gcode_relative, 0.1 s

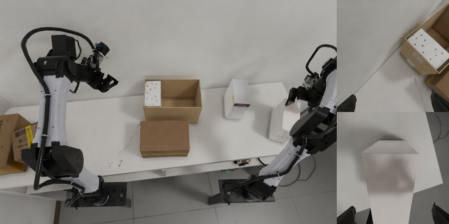R 322 -539 177, -2 0 -100, -35 -94 0, 90. L 396 258 309, 49 -44 -75, -66 -75 2, 91. Camera -83 45 920, 46 -3 -89, -3 -100 2

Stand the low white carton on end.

T1 G91 G1 X0.5 Y-0.2 Z-7.2 A-0.1 B-0.2 C0.0 S91.7
T2 G91 G1 X0.0 Y0.0 Z0.0 A0.0 B0.0 C0.0 S91.8
